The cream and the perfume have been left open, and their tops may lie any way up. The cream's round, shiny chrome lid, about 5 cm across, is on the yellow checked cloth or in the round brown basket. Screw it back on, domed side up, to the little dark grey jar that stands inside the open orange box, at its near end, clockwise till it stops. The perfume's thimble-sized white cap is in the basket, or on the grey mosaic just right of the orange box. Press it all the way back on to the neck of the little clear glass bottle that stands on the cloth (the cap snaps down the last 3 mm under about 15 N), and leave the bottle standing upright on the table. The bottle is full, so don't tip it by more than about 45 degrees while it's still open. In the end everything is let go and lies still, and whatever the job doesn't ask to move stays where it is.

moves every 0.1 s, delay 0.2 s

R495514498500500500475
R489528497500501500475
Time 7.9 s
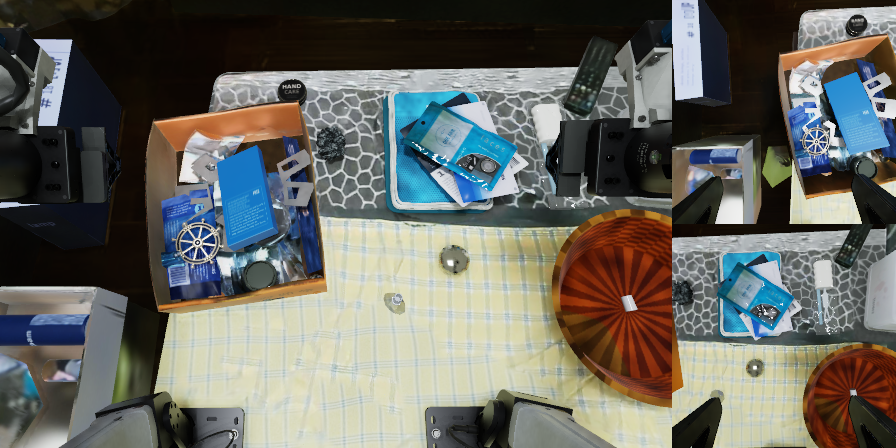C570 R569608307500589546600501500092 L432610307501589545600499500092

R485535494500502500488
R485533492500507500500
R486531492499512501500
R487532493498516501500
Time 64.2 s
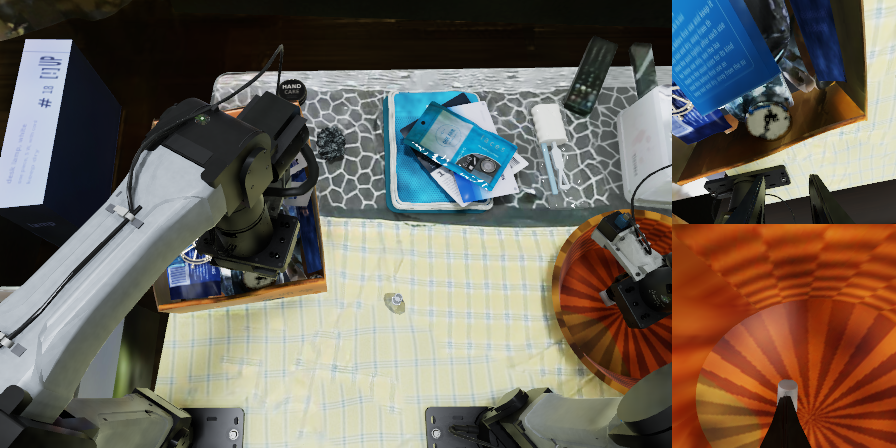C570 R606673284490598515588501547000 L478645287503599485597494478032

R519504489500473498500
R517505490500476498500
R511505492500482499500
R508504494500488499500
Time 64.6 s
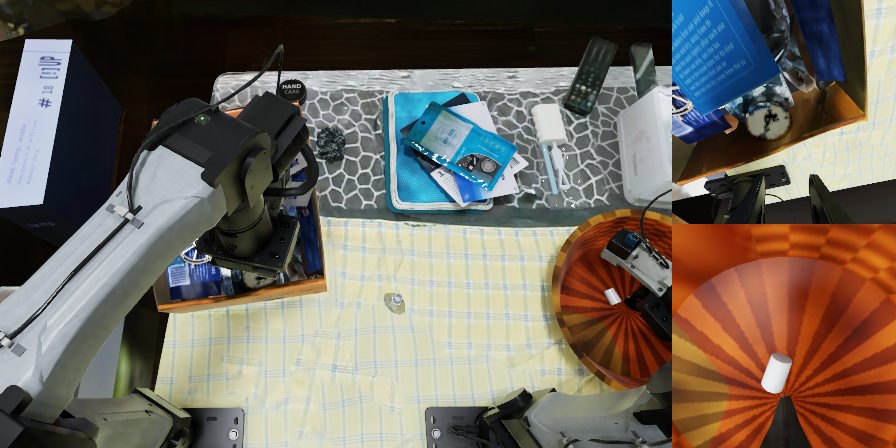C570 R613675281488598512574501567000 L478645287503599485597494478032

R506501496501493499532
R505499497501496499532
R505498497501498500518
R504498497
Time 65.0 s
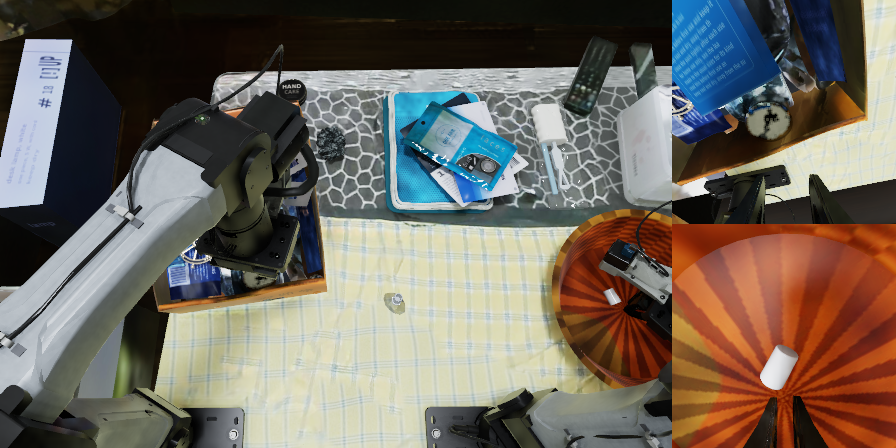C570 R614677280486598510566501575022 L478645287503599485597494478032

R505498498
R505497498
R504489498495499494500
R502482498490499488500
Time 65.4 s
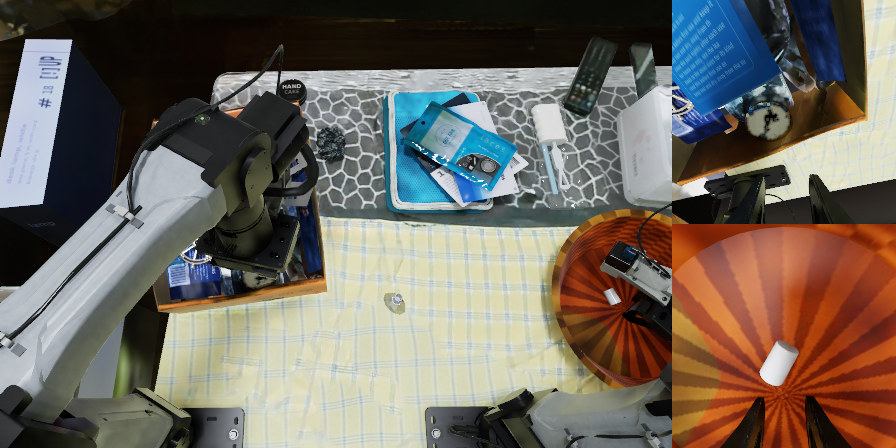C570 R615677280486598511565501576031 L478645287503599485597494478032

R502475498486500483500
R503468499485501479500
R506474498490526482500
R507483496495549487500
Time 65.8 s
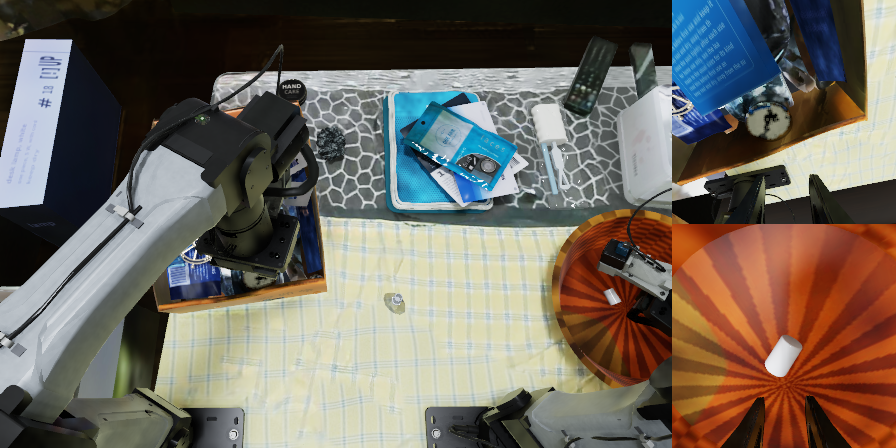C570 R615673280495600501562503578031 L478645287503599485597494478032

R505490495500567491500
R502491498504574492500
R501492500505578492500
R500492501506580492500
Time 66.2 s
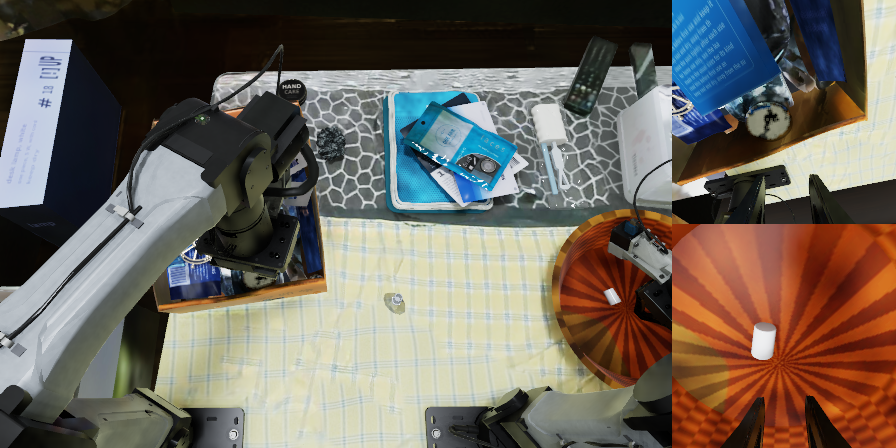C570 R616670279504600494589499546031 L478645287503599485597494478032

R500492501507581492500
R500492502507581493500
R500492501507581493500
R500492502507581493500
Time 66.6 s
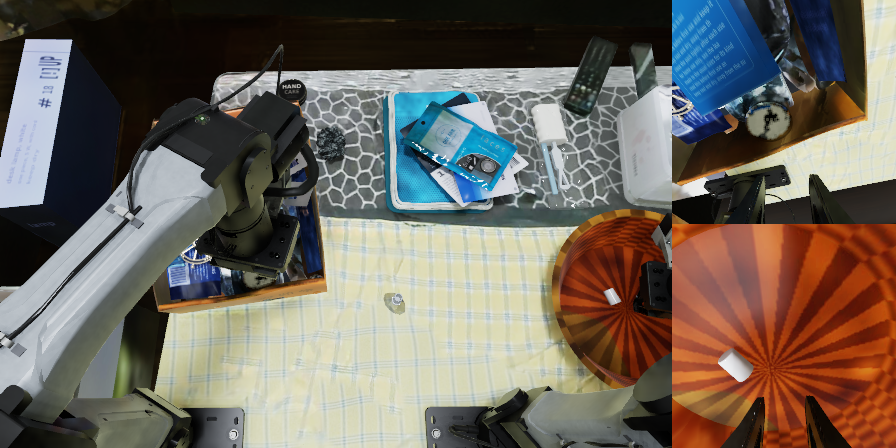C570 R616670279505600494596493472031 L478645287503599485597494478032

R500492502507581492500
R500492502507581492500
R500492502507581493500
R500492502507581493500
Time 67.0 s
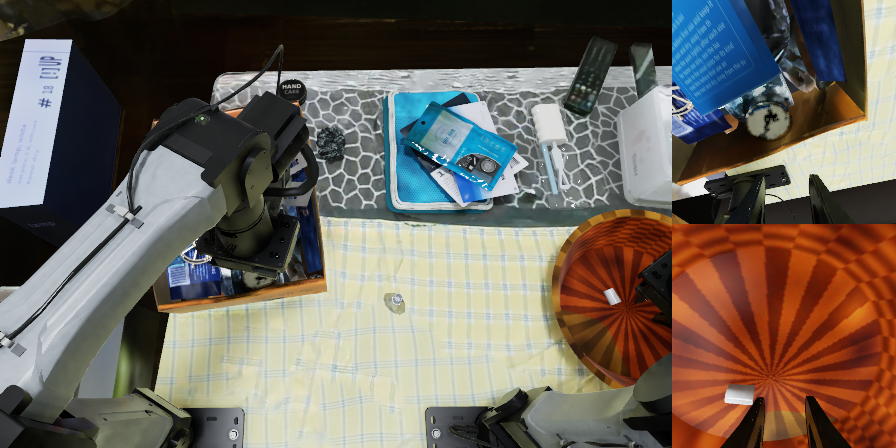C570 R616670279506600494548492412031 L478645287503599485597494478032

R500492502507581492500
R500492502507581492500
R500492502502559487500
R500493502496536482500
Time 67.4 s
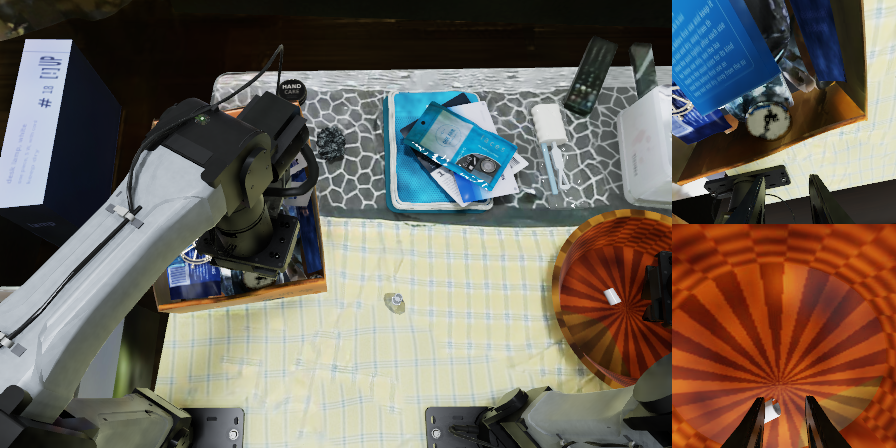C570 R616670279506600494472496404031 L478645287503599485597494478032

R500493501490519479500
R502494496487511477500
R503496492485508476500
R503497490484507476500
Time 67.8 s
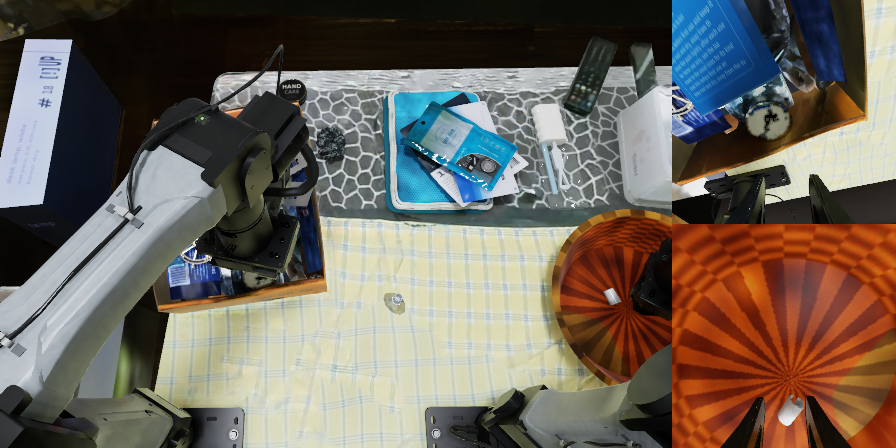C570 R615669281516598486440499420031 L478645287503599485597494478032

R503498489483506476500
R503500489482505476500
R502502488481505477500
R503501488482504476500
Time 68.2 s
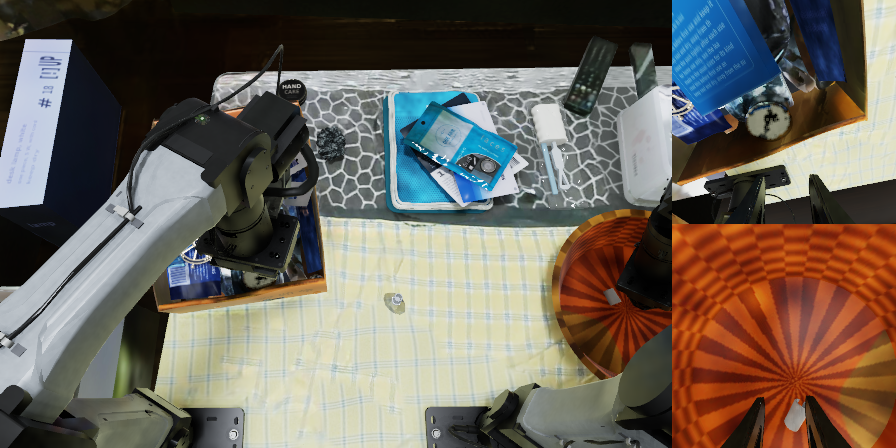C570 R615668282535590473438501421031 L478645287503599485597494478032

R503498488487504482500
R504496489492503487500
R503495490495502491500
R501497491496501493500
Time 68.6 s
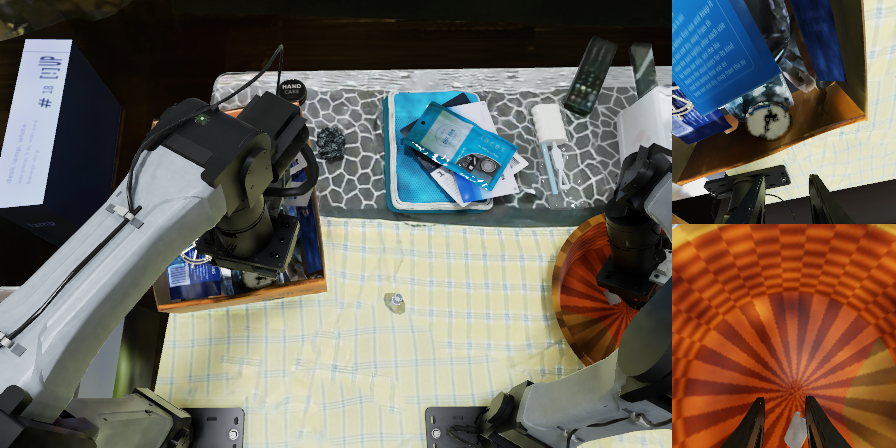C570 R615670282548578461436500423031 L478645287503599485597494478032

R500498492496500495500
R499499492496500496500
R499499494497500497500
R499500496
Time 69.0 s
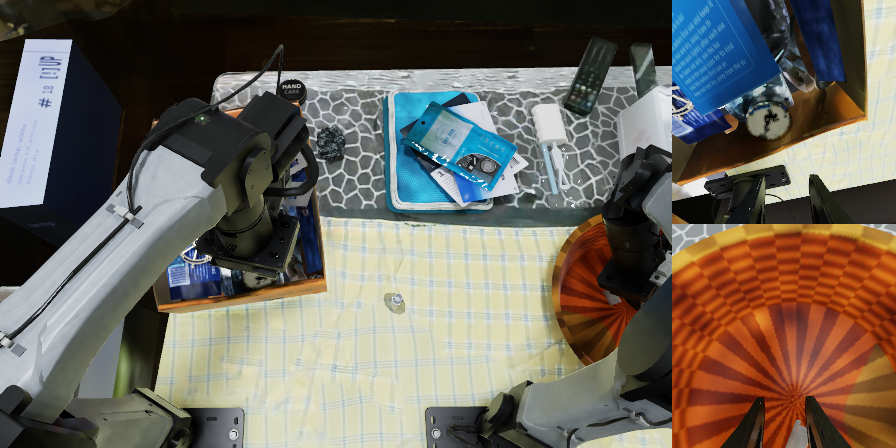C570 R616669281551575459435502424031 L478645287503599485597494478032

R499500498
hold
hold
hold
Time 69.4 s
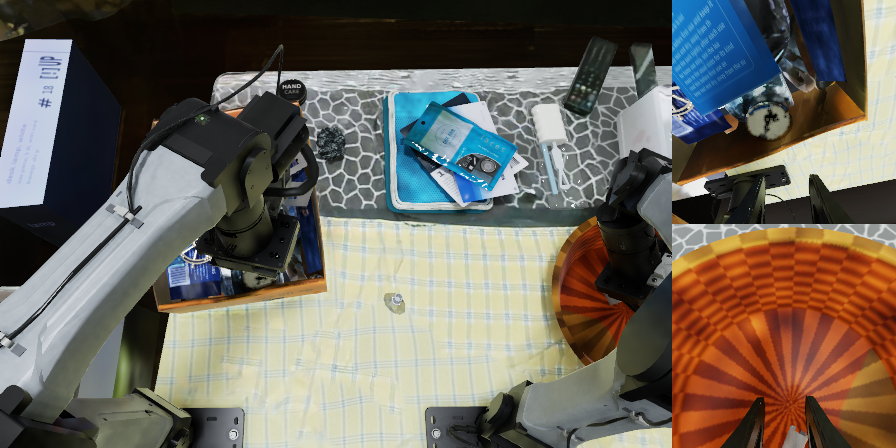C570 R616669280553573457435502424031 L478645287503599485597494478032

R495501503501501502505
R491501506502502503505
R488503510504504504500
R488505514506505505500
R488506518507506505500
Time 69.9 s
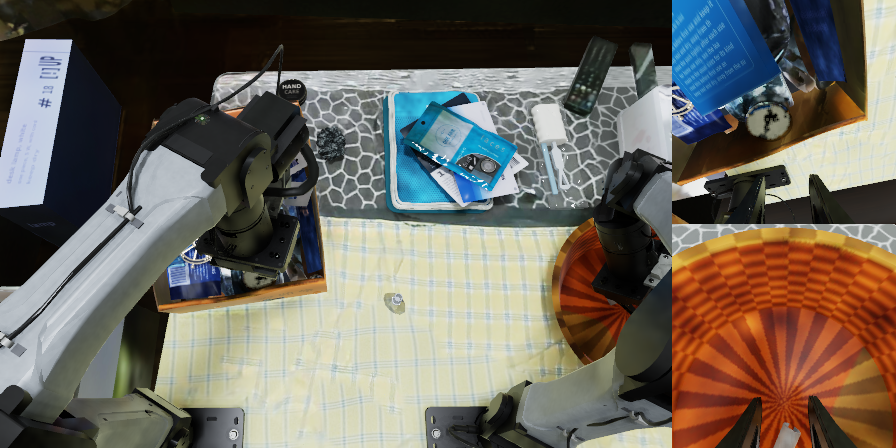C570 R614669279552573455435500424035 L478645287503599485597494478032

R489505519508506505500
R492504517507505503500
R496505513506504502500
R499506511505503502500
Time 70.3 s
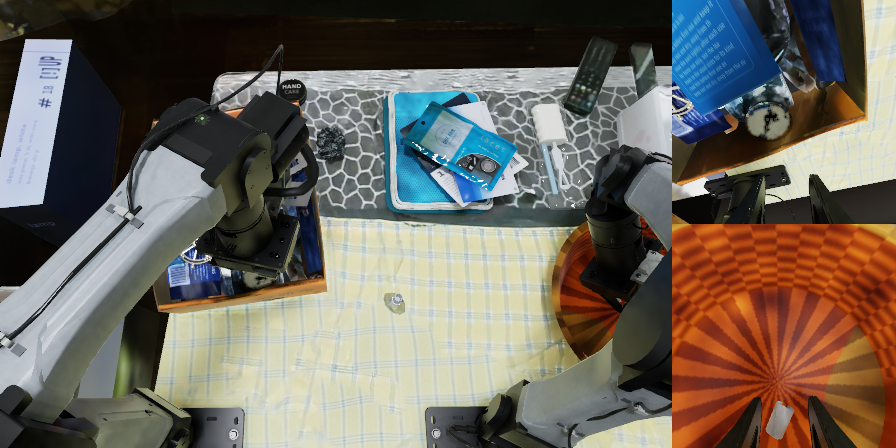C570 R610670281547576455432499427035 L478645287503599485597494478032

R500507510505502501500
R501509510505501501500
R501509509504501501500
R499510506502501502500
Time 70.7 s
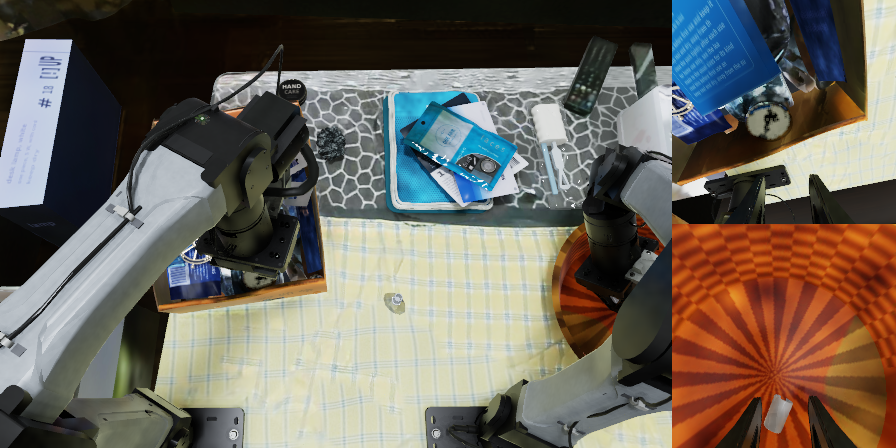C570 R609672282546577455431499428035 L478645287503599485597494478032

R499510504
R499508504502501502500
R499507504502501502500
R498507503
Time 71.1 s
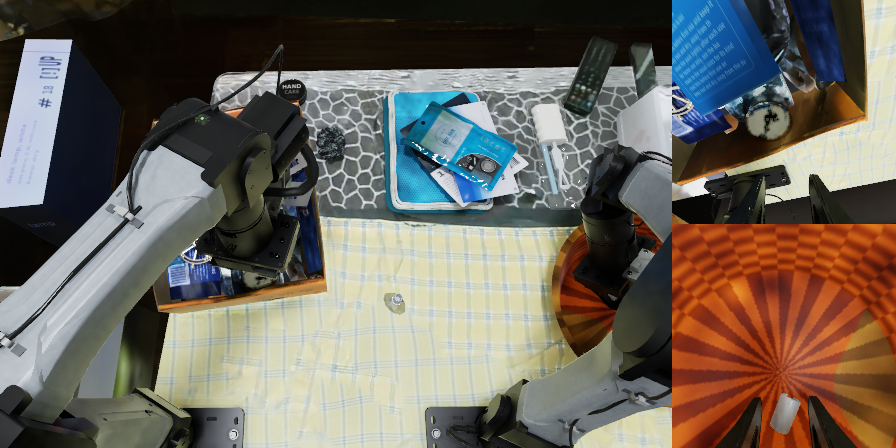C570 R609674283546577456430500428035 L478645287503599485597494478032

R498506503
R498505503502501502494
R499505503502501502494
R499505503502501502488
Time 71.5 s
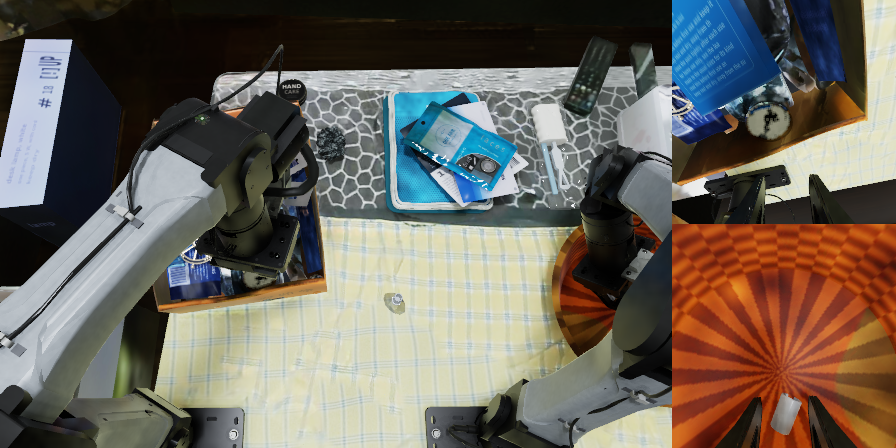C570 R609674283546577456430500428034 L478645287503599485597494478032

R499504502501501502488
R499502501501500501488
R500501501501500500489
R501500500501500500491
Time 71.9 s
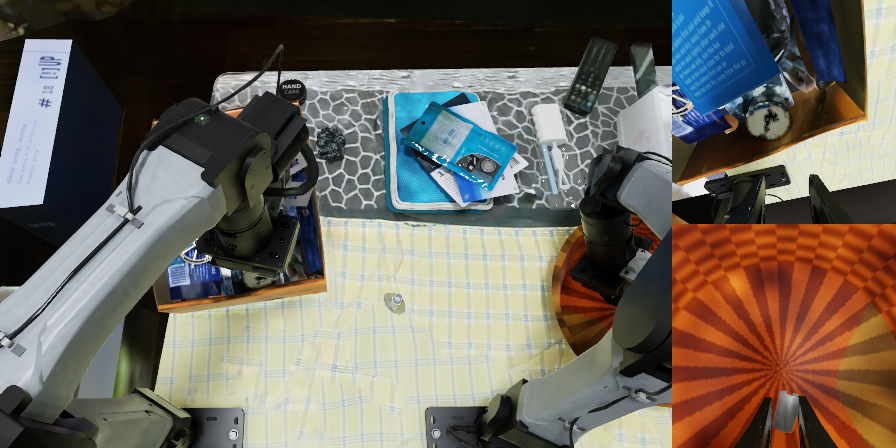C570 R609675284544578456430500429018 L478645287503599485597494478032

R500500500500500500491
R500500500500500500494
R500500500501500500494
R500500500500500500504
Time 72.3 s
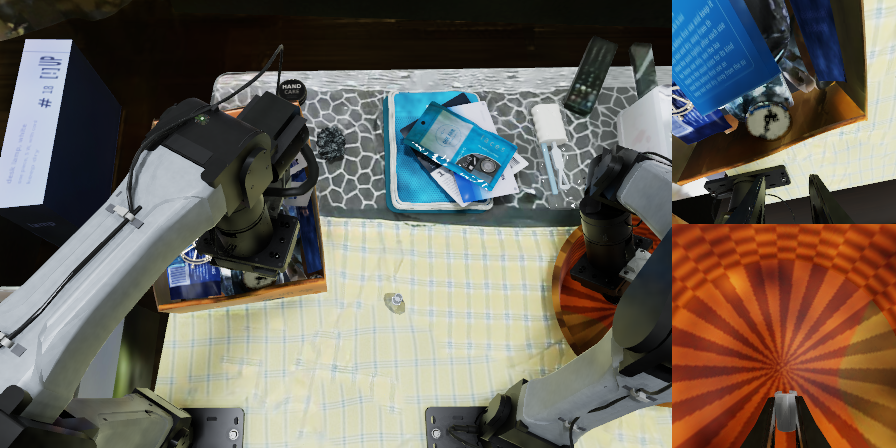C570 R609675284544579457430500429015 L478645287503599485597494478032

hold
hold
hold
R500497500
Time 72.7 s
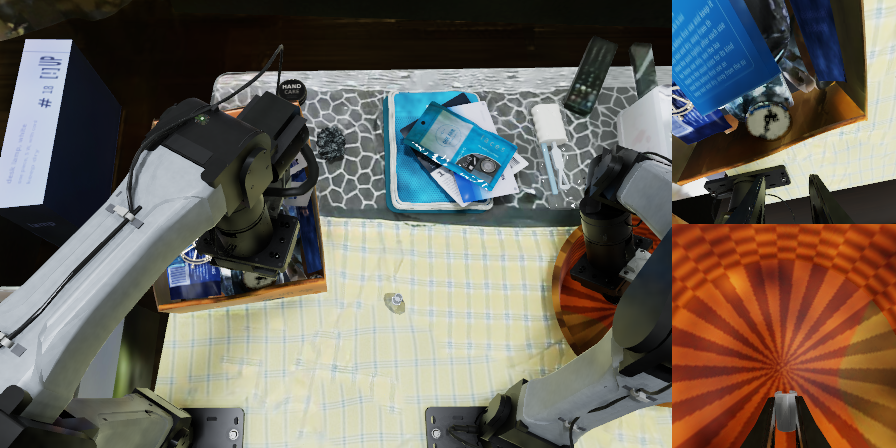C570 R609675284544579457430500429015 L478645287503599485597494478032

R500494500
R500488500
R501483501
R501483502
R503484506504500498500
R505485508505500498500
R505486508504500498500
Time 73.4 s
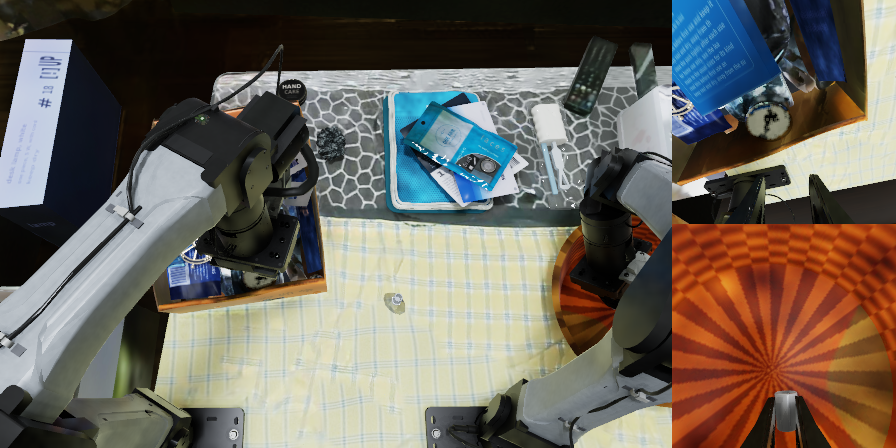C570 R608675282543578454430497429015 L478645287503599485597494478032

R504487508504499498500
R504486508504499497500
R504489506503499498500
R503493504
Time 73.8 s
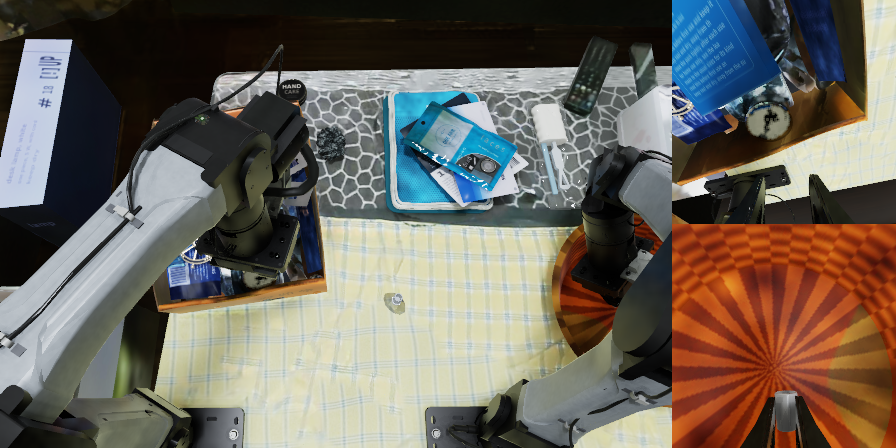C570 R608673283543579456430498429015 L478645287503599485597494478032

R502497501
hold
hold
R499483500502497506500
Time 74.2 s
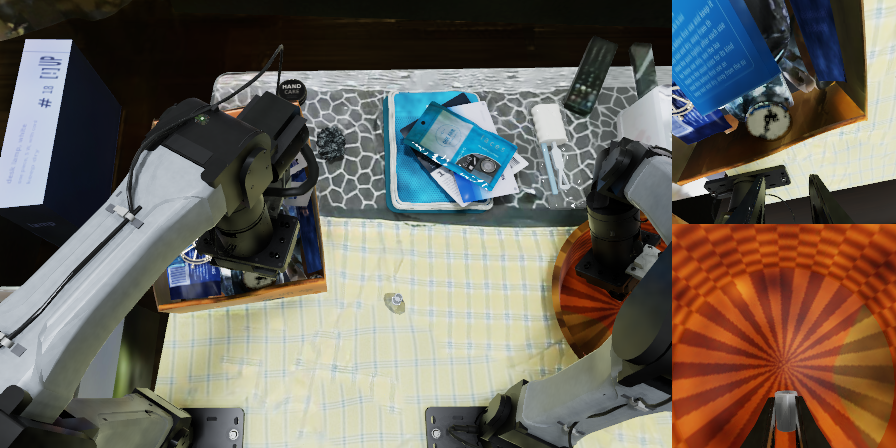C570 R609671284544579458430501429015 L478645287503599485597494478032

R498467500505494513500
R491459504510492518500
R483461505511490521500
R467476504510489524500
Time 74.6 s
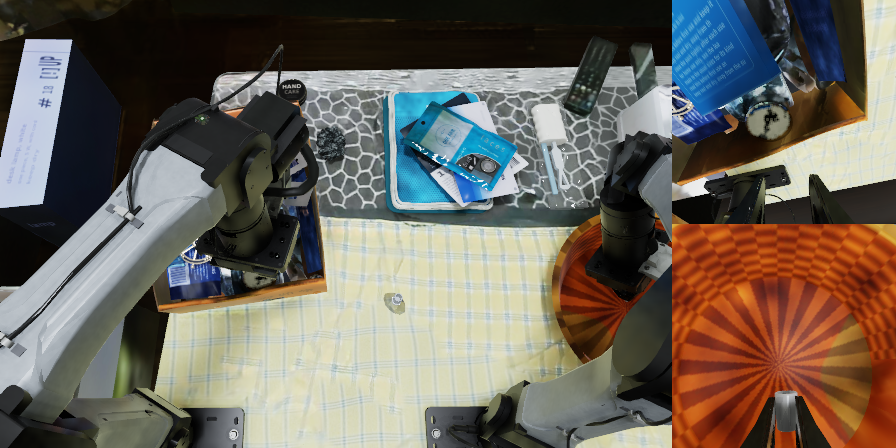C570 R608664283540583460432497426015 L478645287503599485597494478032

R459488504510489525500
R466498504508492520500
R463503505508493520500
R456506503507492521500
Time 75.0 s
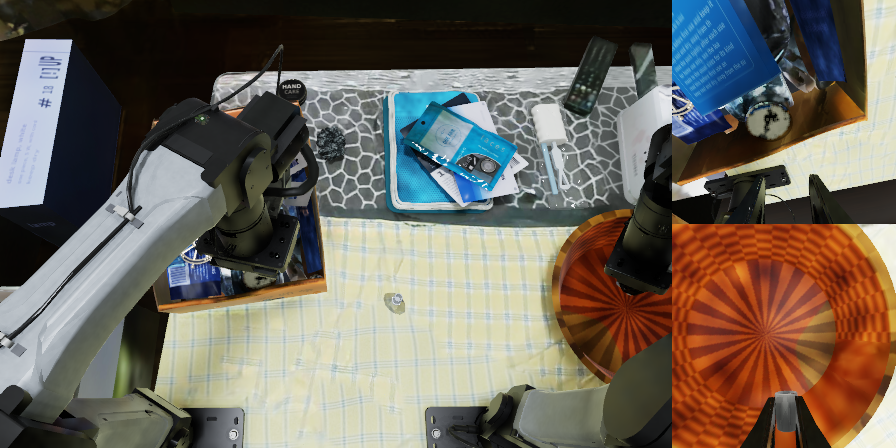C570 R600653283526593472441492420015 L478645287503599485597494478032

R461507501505493518500
R457509499505493520500
R453511497505492522500
R458510497503493519500
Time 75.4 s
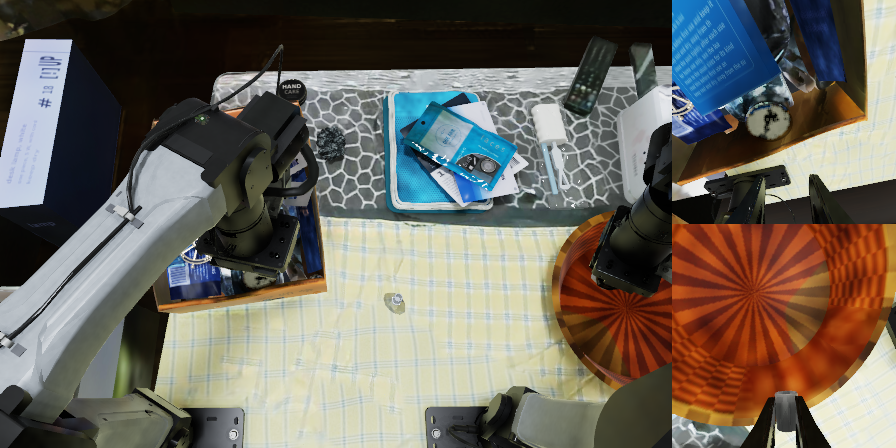C570 R591652285513598482448491415015 L478645287503599485597494478032

R456509497504493520500
R452509497505492522500
R458509496504494519500
R456507497505493521500
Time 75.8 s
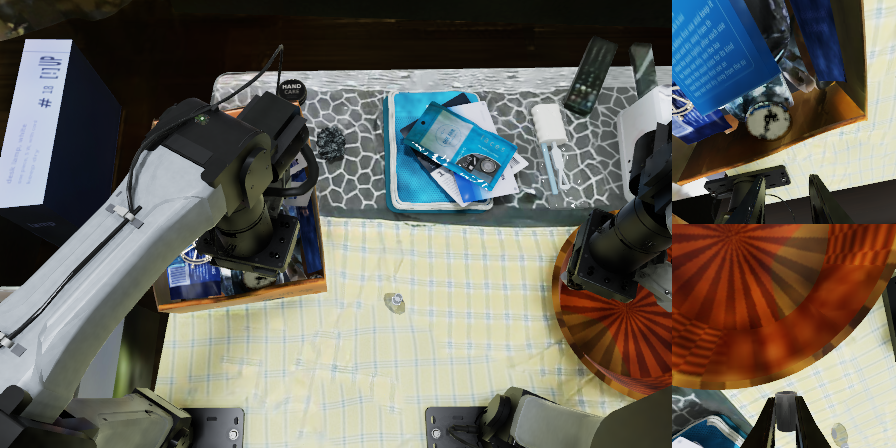C570 R580653284498599488457489411015 L478645287503599485597494478032

R452508497505493522500
R458508497504494519500
R456506498504493521500
R452506498505493522500
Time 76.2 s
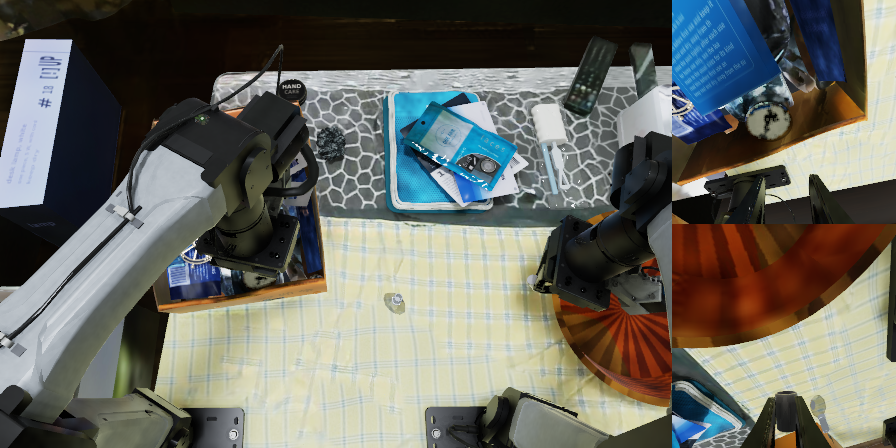C570 R568653284482598494466488407015 L478645287503599485597494478032

R459506499504494519500
R457505499505494521500
R453505499506493523500
R459504497504494520500
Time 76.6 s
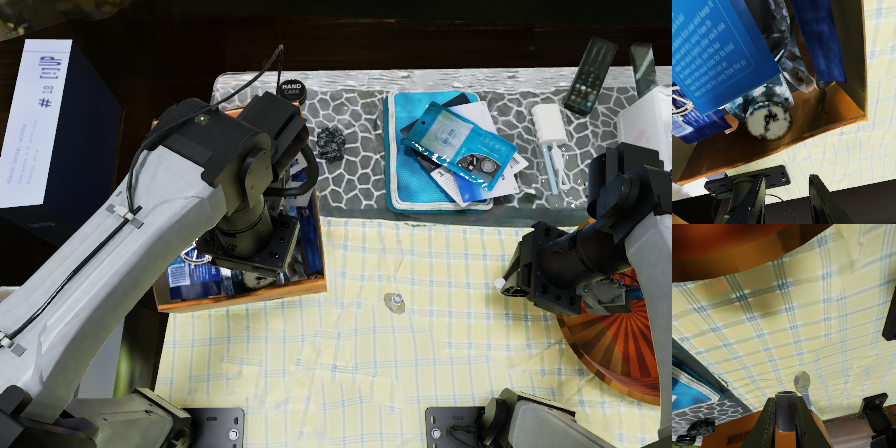C570 R558654283468595497475488404015 L478645287503599485597494478032

R457502497505494521500
R453502498506493522500
R459503497504494520500
R460501496502495520500
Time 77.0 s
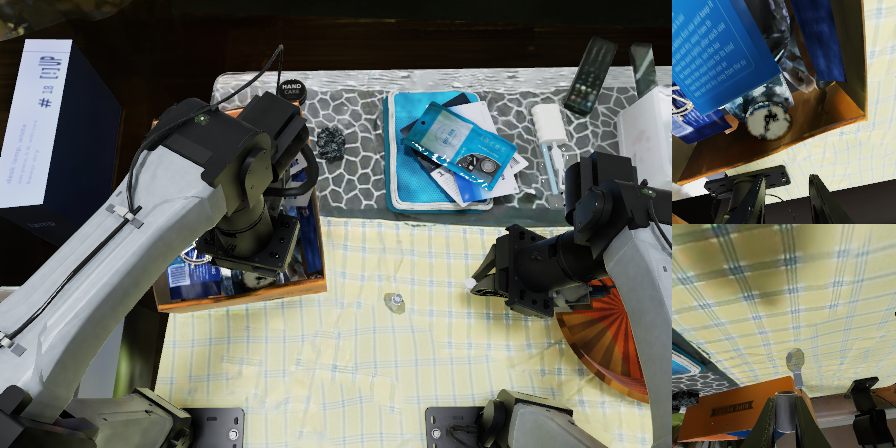C570 R547654283453589500484492402015 L478645287503599485597494478032

R462501496502496519500
R463501494502496519500
R470501494500497516500
R474503494498498515500
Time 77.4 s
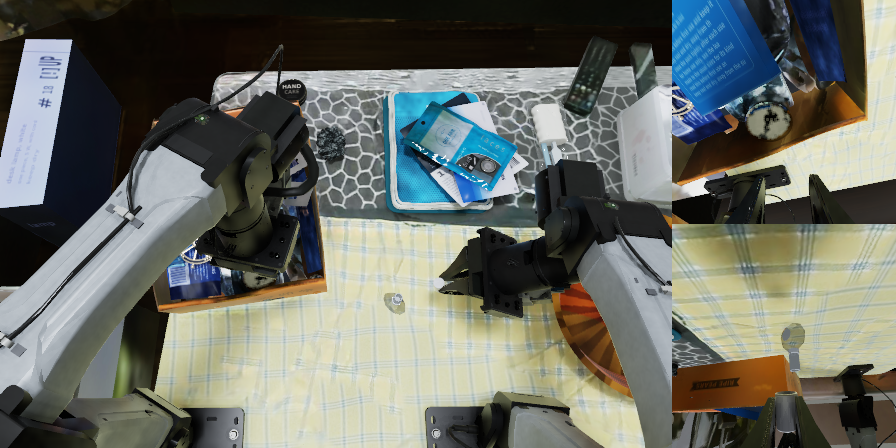C570 R536655284441581502493498400015 L478645287503599485597494478032

R478505495498498514500
R480507493498498514500
R482507493497498513500
R482507493497498512500
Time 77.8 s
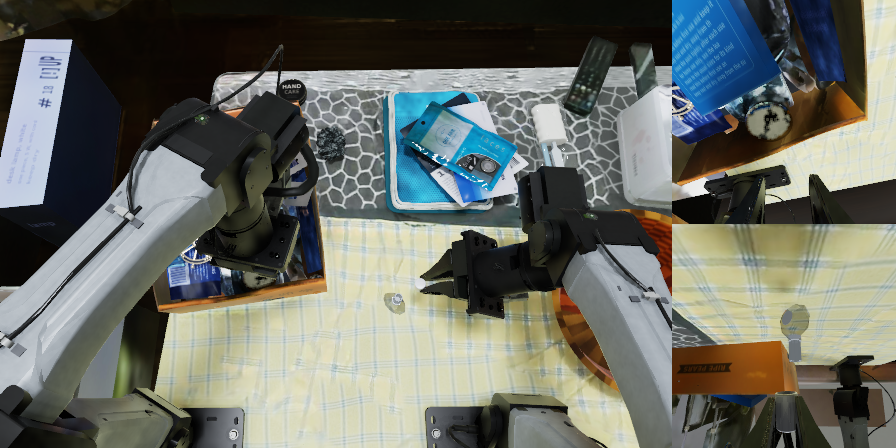C570 R530655284433574503497502400015 L478645287503599485597494478032

R483507494497498511500
R484507493496498511500
R486507492495498510500
R488507493495499508500
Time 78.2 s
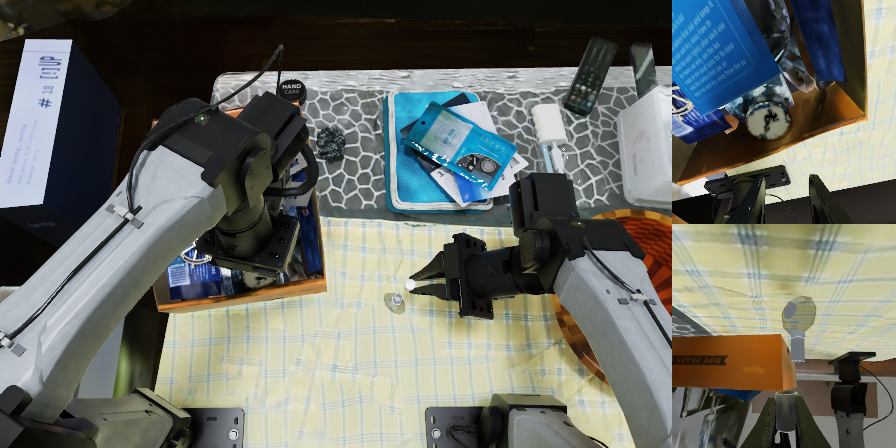C570 R527656284428570504500505400015 L478645287503599485597494478032

R491506493495500507500
R492505493494500506500
R493505493494500506500
R493505494494500506500
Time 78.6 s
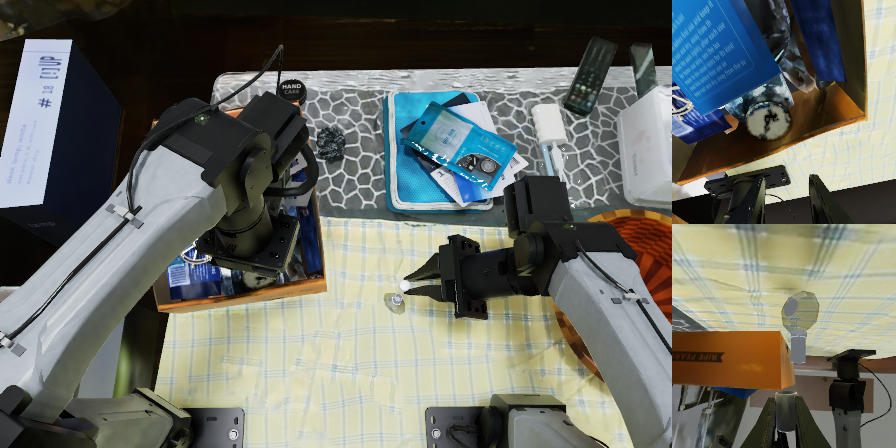C570 R525657284426567503501506400015 L478645287503599485597494478032

R494505494494500505500
R495504495495500504500
R496502497497500503500
R498501498
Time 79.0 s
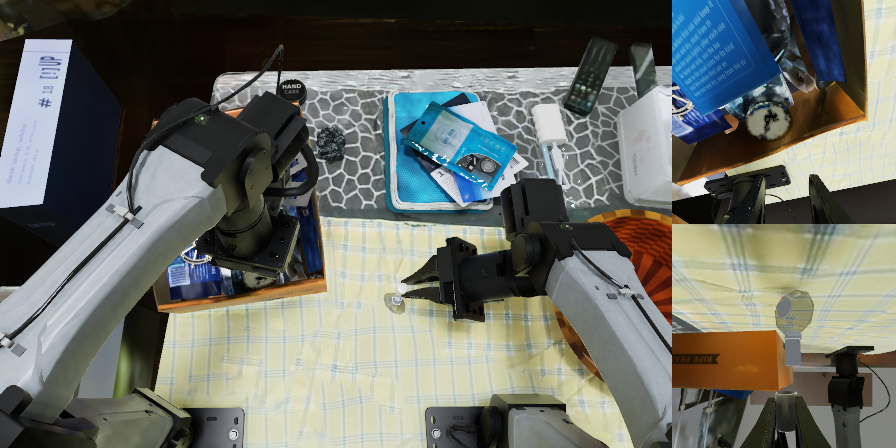C570 R524658282424565501501503400015 L478645287503599485597494478032

hold
hold
hold
hold
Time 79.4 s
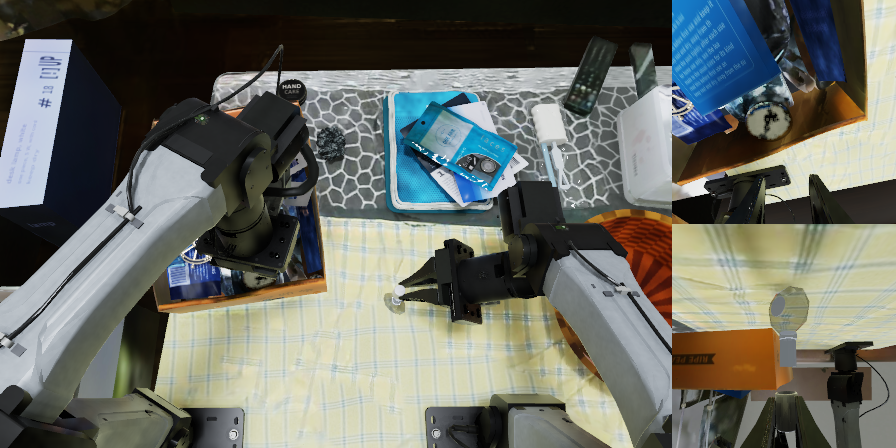C570 R524658282423563500501501400015 L478645287503599485597494478032

R501502499
R501504499
R501506499
R501507500
R501507500
R501507501
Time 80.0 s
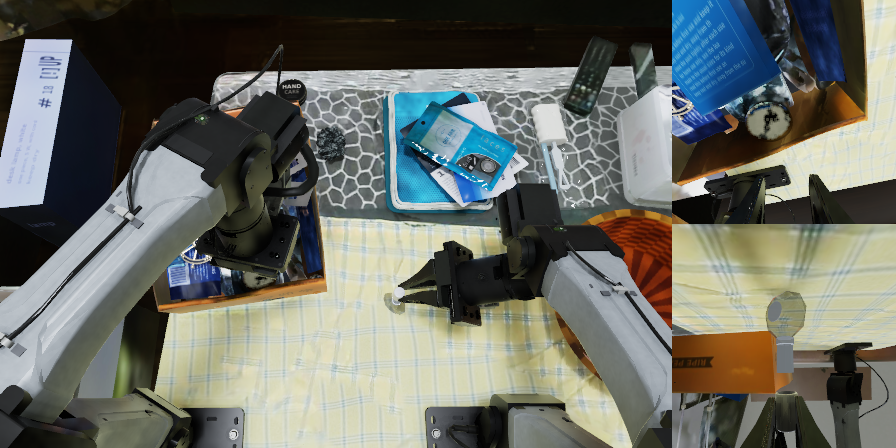C570 R524659281423563499501500400015 L478645287503599485597494478032

R501507501
R501507501
R501507500
R501508501
